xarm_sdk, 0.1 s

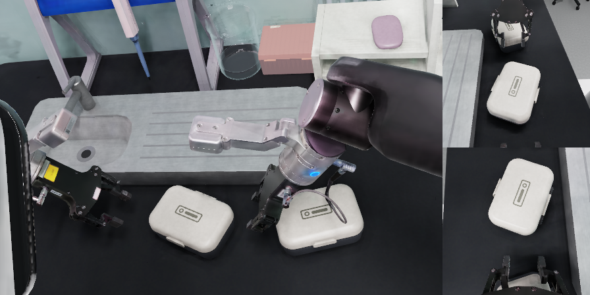R 398 -16 68, 0 52 -85, 100 -1 0, 40. L 391 213 66, 0 -66 -75, -100 0 0, 41. Camera -5 -189 760, 57 28 -77, 18 -96 -22
right.set_servo_cartesian([397.6, -16.3, 67.8, -179.7, -31.6, 89.1])
right.set_gripper_position(496)
left.set_servo_cartesian([390.6, 212.7, 66.1, -179.9, -41.6, -89.9])
left.set_gripper_position(500)

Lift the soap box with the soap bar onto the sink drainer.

right.set_servo_cartesian([398.3, -10.8, 61.1, -179.6, -31.6, 88.9])
right.set_gripper_position(486)
left.set_servo_cartesian([390.9, 207.1, 59.0, -180.0, -41.7, -90.0])
left.set_gripper_position(489)
